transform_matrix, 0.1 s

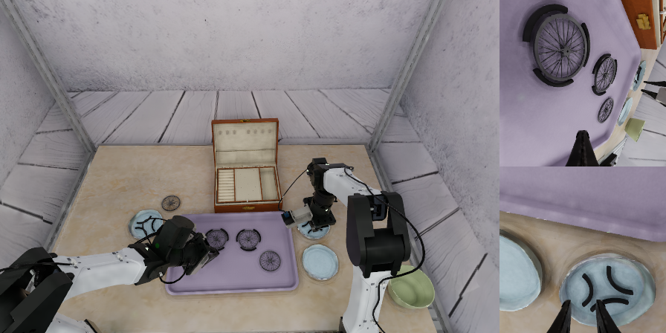R 350 -269 46, -4 2 -100, 97 23 -3, 25. L 255 36 63, 36 -63 -69, 35 -59 72, 0. Camera -120 -51 869, 66 -2 -75, -1 -100 1
right matrix: -0.224 0.974 -0.039 0.350 0.974 0.225 0.021 -0.269 0.029 -0.033 -0.999 0.046; gripper: 0.025
left matrix: 0.866 0.350 0.357 0.255 0.500 -0.595 -0.630 0.036 -0.008 0.724 -0.690 0.063; gripper: 0.000

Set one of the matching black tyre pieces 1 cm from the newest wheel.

right matrix: -0.231 0.973 -0.012 0.361 0.973 0.230 -0.005 -0.278 -0.002 -0.013 -1.000 0.046; gripper: 0.024
left matrix: 0.866 0.350 0.357 0.255 0.500 -0.595 -0.629 0.036 -0.008 0.723 -0.690 0.063
